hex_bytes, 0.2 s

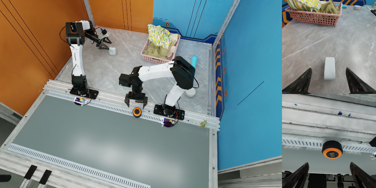R -35 823 437, -6 94 -34, 99 2 -12, 89. L -266 806 994, 85 51 -13, -14 -2 -99, 74. Camera 888, 0 84 54, 100 0 0

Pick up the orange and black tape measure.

82580C8637FC8037FA06D80080080080080080030A
